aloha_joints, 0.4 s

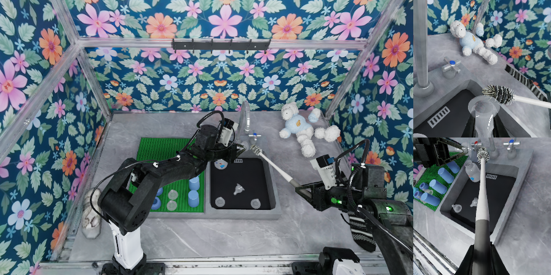R joints -5 39 44 -54 -36 -9, 201 -222 216, 55 53 -64, 42 -84 -34, 19. L joints -35 105 64 20 26 -17, 386 -56 186, 42 -84 -33, -72 -53 44, 18. Camera -116 86 856, 63 -2 -77, -1 -100 1
[-0.617, 1.827, 1.120, 0.349, 0.457, -0.305, 0.19, -0.089, 0.687, 0.775, -0.944, -0.634, -0.154, 0.19]

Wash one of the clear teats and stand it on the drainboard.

[-0.617, 1.827, 1.120, 0.349, 0.457, -0.305, 0.06, -0.074, 0.700, 0.799, -0.961, -0.676, -0.181, 0.00]
